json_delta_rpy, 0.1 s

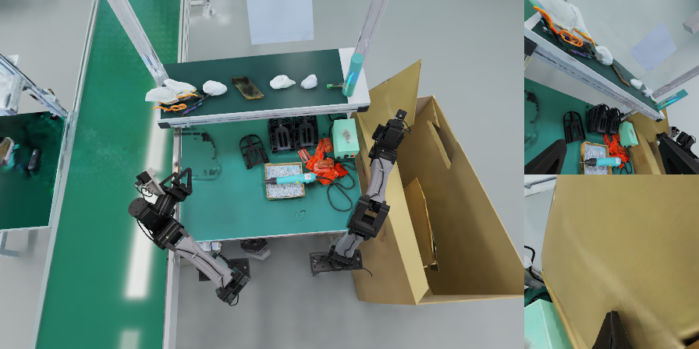R 476 -484 227, 70 -45 -56, -55 -84 -1, 0. L 273 294 443, 91 -38 -14, -17 -68 71, 89. Camera -116 7 1437, 34 3 -94, -7 -100 -5

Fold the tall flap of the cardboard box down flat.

{"right": {"position": {"x": -0.3, "y": -9.3, "z": -9.4}, "rotation": {"roll": 0.6, "pitch": 0.9, "yaw": -0.7}}, "left": {"grip": 0.97}}
